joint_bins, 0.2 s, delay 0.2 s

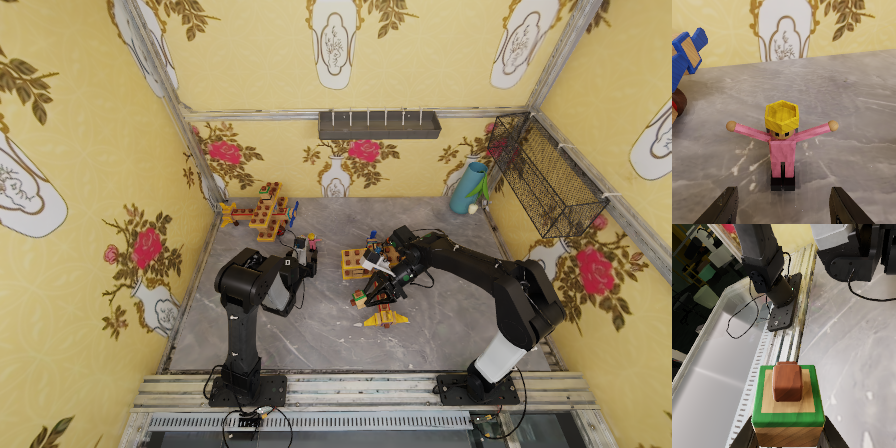R joints 30 97 67 -55 -69 -50, 186 -16 187, -45 82 -36, 82 21 -54, 30. L joints -19 118 30 73 -4 -1, 426 170 63, 93 -25 -26, -26 -97 -1, 53. Camera -141 58 882, 65 1 -76, 0 -100 -2

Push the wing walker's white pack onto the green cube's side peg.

128 128 128 128 128 128 0 128 129 129 127 128 128 154
